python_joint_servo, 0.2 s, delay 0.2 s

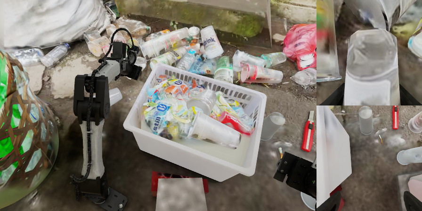R joints -13 77 98 -83 -6 -12, 277 -277 302, 47 -1 -88, 0 -100 1, 94. L joints 21 136 104 -24 13 18, 558 412 25, 60 0 -80, -1 -100 -1, 71. Camera 20 -15 832, 44 24 -87, 46 -89 -1
right.servo_j([-0.233, 1.345, 1.703, -1.449, -0.104, -0.210])
right.gripper.move(0.094)
left.servo_j([0.374, 2.379, 1.821, -0.411, 0.219, 0.321])
left.gripper.move(0.071)

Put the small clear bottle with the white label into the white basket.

left.servo_j([0.363, 2.381, 1.809, -0.390, 0.223, 0.299])
left.gripper.move(0.062)
